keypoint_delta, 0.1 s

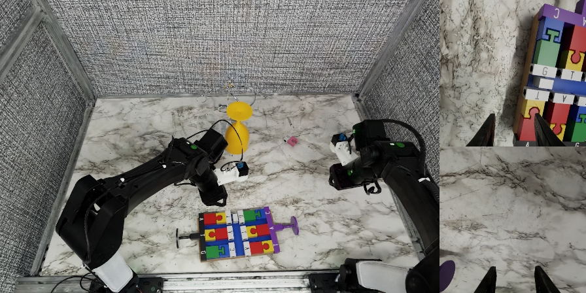R 345 702 361, -5 97 25, 98 0 19, 40. L 0 743 327, 37 93 -7, 29 -19 -94, 40. Camera 844, 0 82 57, 100 0 0

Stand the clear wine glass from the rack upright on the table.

R500500500495500500504500501 L423484522572453532585445527
